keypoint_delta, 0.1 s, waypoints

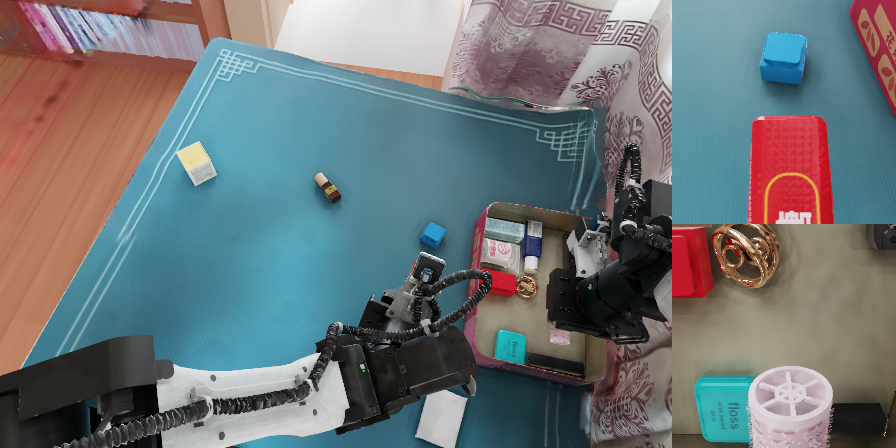R 309 607 139, 0 100 1, 98 0 -22, 24. L 107 624 172, 33 61 72, 91 1 -42, 28. Camera 699, 0 91 42, 100 0 0

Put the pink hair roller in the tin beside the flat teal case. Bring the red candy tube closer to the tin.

R501533503506501496492501500 L502529500493498505511499496
